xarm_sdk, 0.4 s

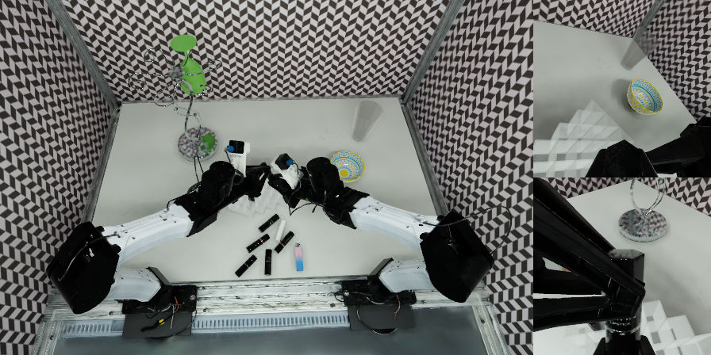R 283 -21 160, 51 74 -44, 82 -57 0, 19. L 297 6 200, 65 -69 -31, -48 -70 53, 19. Camera -155 16 933, 50 -2 -86, -3 -100 0
right.set_servo_cartesian([282.8, -21.1, 160.0, -179.8, -64.1, 55.2])
right.set_gripper_position(175)
left.set_servo_cartesian([296.7, 5.9, 199.8, 120.8, -52.3, 18.4])
left.set_gripper_position(179)

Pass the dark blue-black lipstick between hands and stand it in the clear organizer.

right.set_servo_cartesian([282.8, -21.1, 159.8, -179.8, -64.1, 55.2])
right.set_gripper_position(394)
left.set_servo_cartesian([296.6, 5.9, 199.9, 120.7, -52.2, 18.5])
left.set_gripper_position(87)
